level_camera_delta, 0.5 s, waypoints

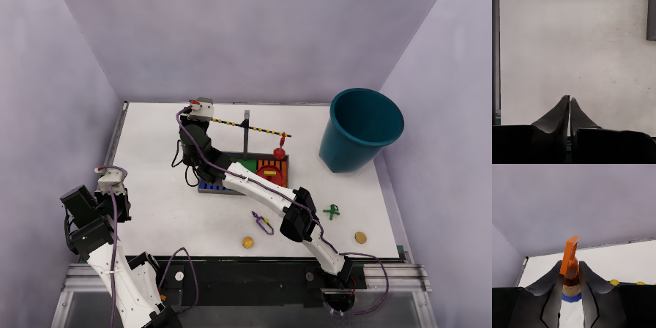R -151 639 550, -8 -7 99, 95 31 9, 15. L -346 785 301, 0 65 76, 100 0 0, 0. Camera 987, 2 87 49, 100 -2 0

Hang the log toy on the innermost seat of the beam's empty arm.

R481544494493492484485 L500500500500500500500
